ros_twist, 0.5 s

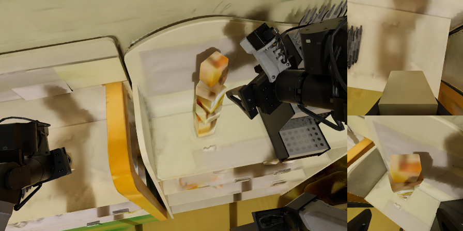R 271 -172 375, 66 42 -62, 55 -83 2, 91. L 222 315 188, 41 6 -91, 18 -98 2, 49. Camera -7 1 777, 48 -2 -88, -14 -99 -5

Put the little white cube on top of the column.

right_twist: {linear: {x: -0.061, y: -0.033, z: -0.032}, angular: {x: 0.31, y: -0.54, z: -0.11}}
right_gripper: {position: 0.092}
left_twist: {linear: {x: 0.063, y: -0.165, z: 0.179}, angular: {x: 0.01, y: -0.62, z: -0.61}}
left_gripper: {position: 0.025}
